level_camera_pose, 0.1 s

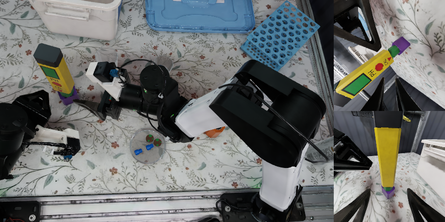R -119 595 271, -95 16 25, 25 -2 97, 75. L -203 574 228, 12 54 84, -55 73 -39, 21. Camera 694, 11 93 35, 99 -11 0
R470649318405516525525498597075 L449643307512554584445573461021

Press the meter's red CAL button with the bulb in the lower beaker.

R471650317405518524525499597076 L449643307512554584445573461020
